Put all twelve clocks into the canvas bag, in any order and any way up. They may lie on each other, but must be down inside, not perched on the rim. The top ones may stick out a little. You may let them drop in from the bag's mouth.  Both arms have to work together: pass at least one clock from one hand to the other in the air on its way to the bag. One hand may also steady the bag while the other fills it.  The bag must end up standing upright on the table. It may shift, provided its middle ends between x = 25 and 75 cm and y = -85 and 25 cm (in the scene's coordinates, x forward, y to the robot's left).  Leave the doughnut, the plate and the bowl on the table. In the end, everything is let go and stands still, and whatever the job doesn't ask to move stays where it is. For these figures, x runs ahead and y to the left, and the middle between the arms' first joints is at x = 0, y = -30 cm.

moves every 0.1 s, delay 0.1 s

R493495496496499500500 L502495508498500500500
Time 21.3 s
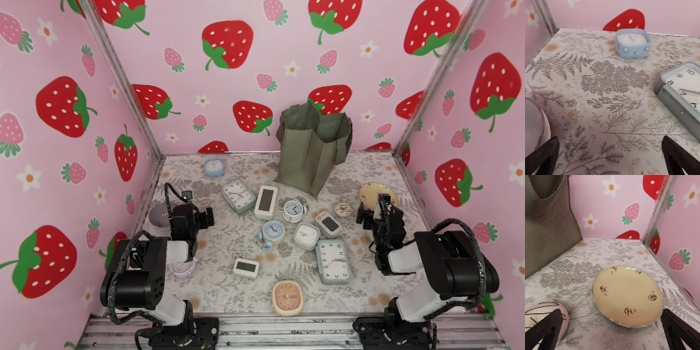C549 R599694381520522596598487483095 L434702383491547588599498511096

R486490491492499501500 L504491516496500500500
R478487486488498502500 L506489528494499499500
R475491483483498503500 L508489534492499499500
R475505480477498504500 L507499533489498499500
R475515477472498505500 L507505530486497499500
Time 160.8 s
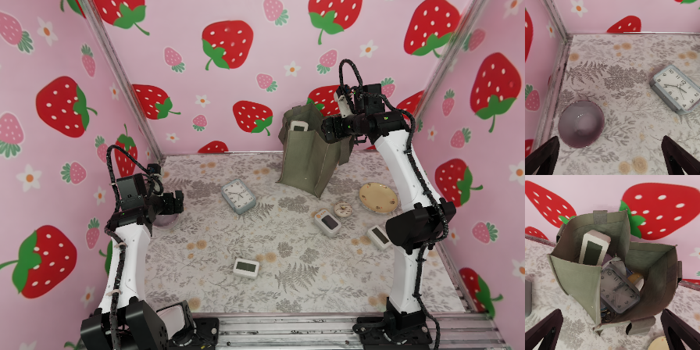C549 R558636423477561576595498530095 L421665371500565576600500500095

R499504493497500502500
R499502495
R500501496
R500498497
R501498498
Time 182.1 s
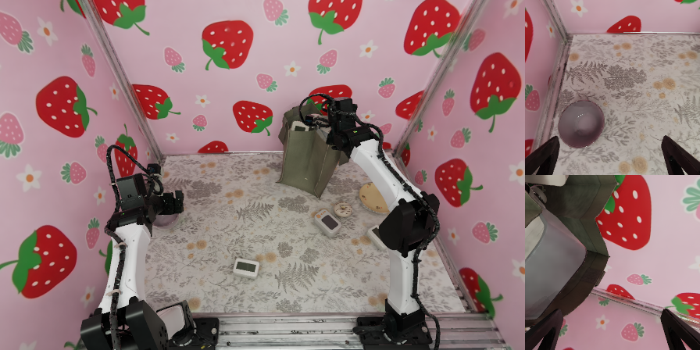C549 R566638432527542587519409538095 L421665371500565576600500500095

R494482485500502534500
R494486484498502533500
R493495484496502533500
R493497484495503533500
R494497484496504533500
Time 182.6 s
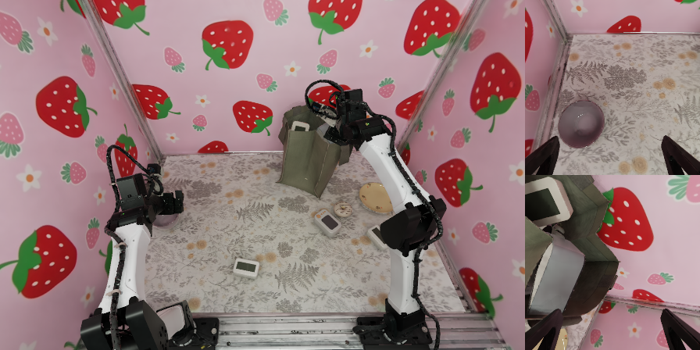C549 R564636427512553584554425540095 L421665371500565576600500500095

R494493484497504533500
R494492483498505533500
R494489481498505533500
R494487479498506534500
R494485480498506534500
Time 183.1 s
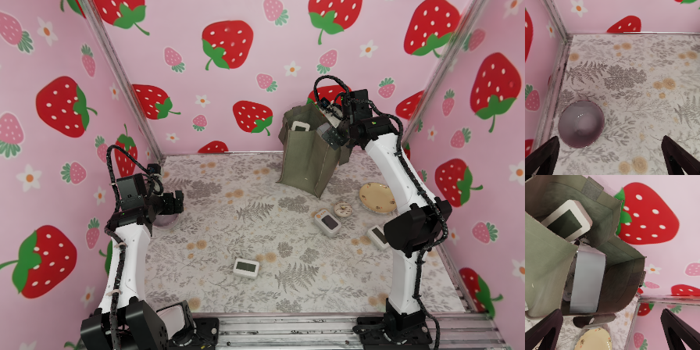C549 R562639423499560580576448540095 L421665371500565576600500500095

R494486480497506533500
R494488481496506532500
R495487485498505525500
R495488485498504522500
R496487486498504519500
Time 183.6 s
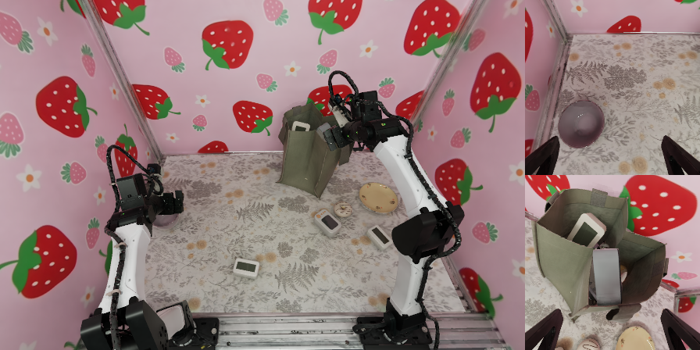C549 R560640418487564576590476536095 L421665371500565576600500500095

R497487486498504519500
R498485488499503516500
R499486487499503515500
R499486487499503514500
R499486487500502513500
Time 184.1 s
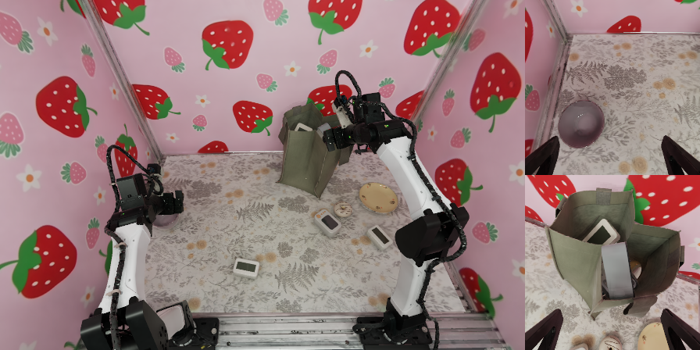C549 R559641415480565573594492533095 L421665371500565576600500500095

R500484490501502510500
R500483493502501507500
R500482495503501505500
R501482495504500505500
R501482495504500504500
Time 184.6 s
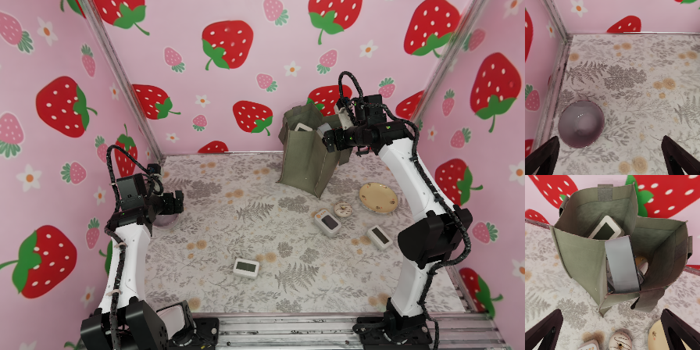C549 R559642414478566572595498531095 L421665371500565576600500500095

R501483496504500504500
R501488498503500502500
R500495501
R500499503
R500500503
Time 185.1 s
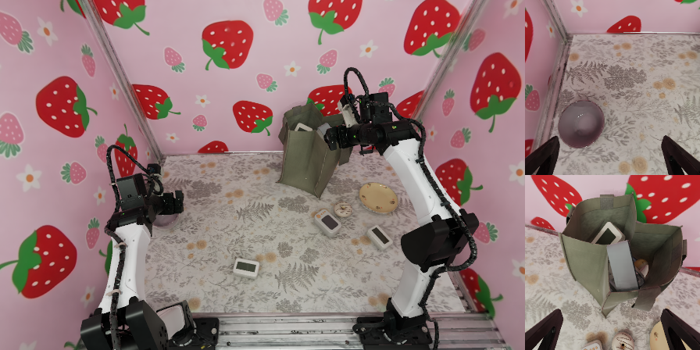C549 R559637412476563573595500531095 L421665371500565576600500500095

R500500503
R500500503
R500500502
hold
hold
